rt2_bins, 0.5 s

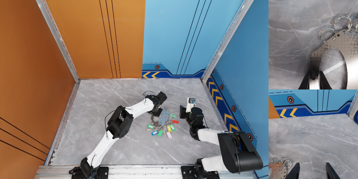R 378 -288 109, 93 -3 -37, -5 -100 -5, 47. L 385 -91 17, 26 -15 -95, -53 -85 -1, 19. Camera -129 53 896, 65 0 -76, -1 -100 -1

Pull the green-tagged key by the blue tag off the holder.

0 101 159 134 126 141 128 174 125 147 140 129 128 165 255
